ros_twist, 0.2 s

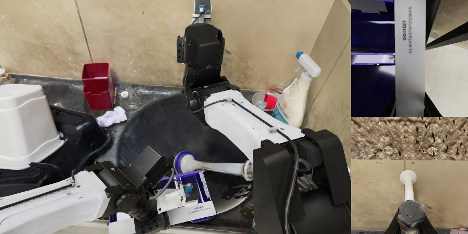R 513 -49 324, 100 -2 -3, -2 -100 2, 25. L 156 14 42, 10 -36 -93, -95 -30 1, 36. Camera -72 -35 691, 64 6 -76, 9 -100 0

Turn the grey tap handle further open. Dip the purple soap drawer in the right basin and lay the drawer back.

right_twist: {linear: {x: -0.002, y: 0.002, z: -0.001}, angular: {x: 0.03, y: 0.02, z: 0.93}}
right_gripper: {position: 0.000}
left_twist: {linear: {x: 0.141, y: -0.055, z: 0.103}, angular: {x: -0.10, y: 0.06, z: 0.41}}
left_gripper: {position: 0.000}
